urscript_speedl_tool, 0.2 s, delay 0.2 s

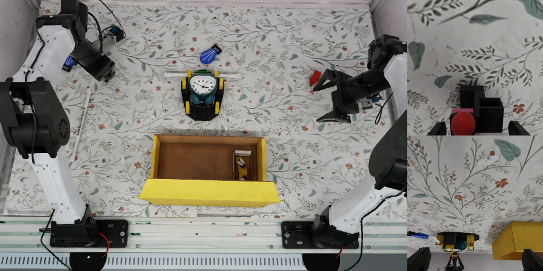R 321 766 344, -52 86 0, -1 0 -100, 91. L -292 815 476, 11 98 15, 75 2 -67, 54. Camera 867, 1 95 31, 100 -1 0

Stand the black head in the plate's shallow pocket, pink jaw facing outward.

speedl(in_tool([0.000, 0.000, 0.000, 0.00, 0.00, 0.00]), a=5) # right
rq_move(0) # right
speedl(in_tool([0.000, 0.000, 0.000, 0.00, 0.00, 0.00]), a=5) # left
rq_move(172) # left
